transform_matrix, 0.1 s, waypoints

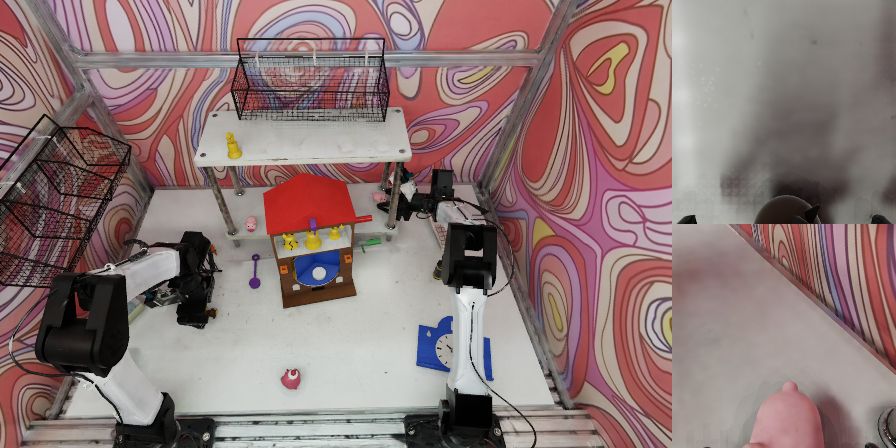R 612 -214 82, 43 85 -31, 89 -45 0, 59. L 277 282 29, -6 4 -100, 100 7 -5, 71. Camera -123 -58 873, 63 -1 -78, -2 -100 -1
right matrix: 0.138 0.891 0.432 0.612 0.278 -0.454 0.847 -0.214 0.951 0.003 -0.310 0.082; gripper: 0.059
left matrix: -0.070 0.996 -0.058 0.277 0.997 0.073 0.039 0.282 0.043 -0.055 -0.998 0.029; gripper: 0.071

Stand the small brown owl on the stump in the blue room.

right matrix: 0.126 0.895 0.428 0.594 0.282 -0.446 0.849 -0.242 0.951 0.014 -0.308 0.108; gripper: 0.060
left matrix: -0.060 0.996 -0.064 0.282 0.996 0.064 0.061 0.283 0.064 -0.060 -0.996 0.019; gripper: 0.072
